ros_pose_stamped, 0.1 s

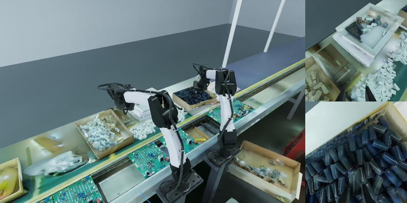R 479 -428 103, 51 -19 -84, -56 -81 -16, 17. L 498 155 187, 54 -52 -67, -70 -72 0, 27. Camera -310 550 824, 67 -48 -56, -58 -82 0
right_pose: {position: {x: 0.4789, y: -0.4279, z: 0.1027}, orientation: {x: 0.909, y: -0.306, z: 0.283, w: 0.010}}
right_gripper: {position: 0.0171}
left_pose: {position: {x: 0.4982, y: 0.1545, z: 0.1873}, orientation: {x: 0.845, y: -0.343, z: 0.379, w: 0.153}}
left_gripper: {position: 0.0273}

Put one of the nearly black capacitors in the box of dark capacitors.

right_pose: {position: {x: 0.4783, y: -0.4275, z: 0.0823}, orientation: {x: 0.912, y: -0.315, z: 0.263, w: 0.012}}
right_gripper: {position: 0.0116}
left_pose: {position: {x: 0.4982, y: 0.1546, z: 0.1874}, orientation: {x: 0.845, y: -0.343, z: 0.380, w: 0.153}}
left_gripper: {position: 0.0272}
